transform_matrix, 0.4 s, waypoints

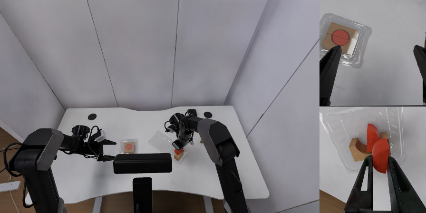R 368 -148 76, 5 4 -100, 63 -78 0, 17. L 324 190 133, 16 -85 -50, -92 -31 23, 88. Camera -46 -36 891, 66 0 -75, 0 -100 0
right matrix: 0.777 0.627 0.050 0.368 0.626 -0.779 0.042 -0.148 0.065 -0.001 -0.998 0.076; gripper: 0.017
left matrix: 0.353 -0.922 0.155 0.324 -0.429 -0.307 -0.849 0.190 0.831 0.234 -0.504 0.133; gripper: 0.088

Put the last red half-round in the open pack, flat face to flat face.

right matrix: 0.780 0.623 0.055 0.366 0.622 -0.782 0.042 -0.137 0.069 0.001 -0.998 0.075; gripper: 0.010
left matrix: 0.354 -0.922 0.155 0.323 -0.431 -0.308 -0.848 0.190 0.830 0.234 -0.506 0.133
